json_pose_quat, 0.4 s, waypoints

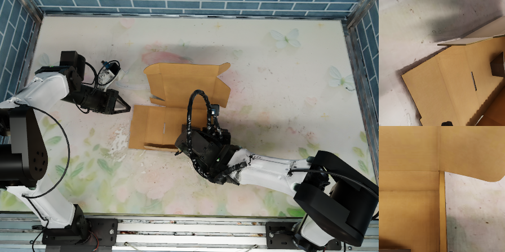R 297 -55 48, 76 -6 -65, -4 -100 4, 7. L 350 202 64, 5 -70 -71, -32 -69 66, 0. Camera 0 9 839, 36 0 -93, 2 -100 0
{"right": {"position": [0.297, -0.055, 0.048], "rotation": [0.026, 0.908, -0.012, 0.419], "gripper": 0.007}, "left": {"position": [0.350, 0.202, 0.064], "rotation": [0.371, 0.914, -0.138, 0.084], "gripper": 0.000}}

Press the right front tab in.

{"right": {"rotation": [0.026, 0.908, -0.011, 0.419], "gripper": 0.002}, "left": {"position": [0.406, 0.196, 0.075], "rotation": [0.384, 0.919, -0.030, 0.086]}}
